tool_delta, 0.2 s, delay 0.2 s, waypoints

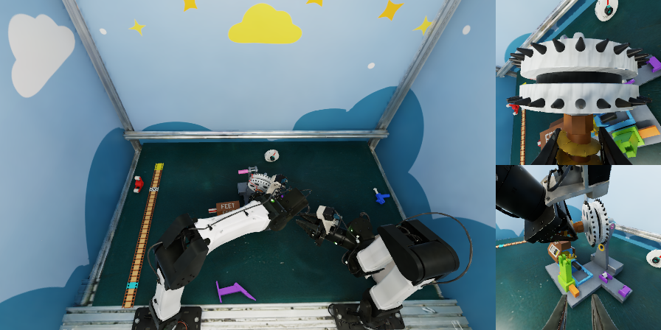R 192 767 388, -88 4 48, 48 0 88, 26. L 41 740 449, -26 61 75, 80 57 -18, 37. Camera 906, 1 78 63, 100 -2 0

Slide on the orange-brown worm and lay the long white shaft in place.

R500499501501500500501 L484506501495481490490
